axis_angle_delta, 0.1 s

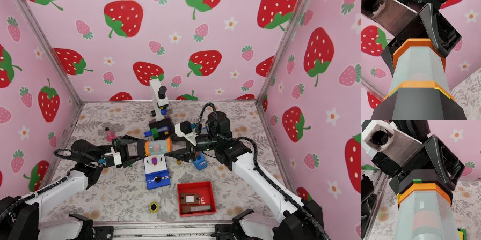R 214 -32 320, -1 99 -15, 100 2 4, 58. L 218 68 300, 3 -99 13, -68 -12 -73, 56. Camera -141 -67 884, 64 -1 -77, -2 -100 -1

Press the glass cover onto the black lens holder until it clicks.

right position: 0.0 1.2 -0.4; rotation: -0.25 0.69 0.68 0.8; gripper: 1.7
left position: -0.2 -0.3 -0.3; rotation: 0.24 0.40 -0.88 1.5; gripper: 1.5
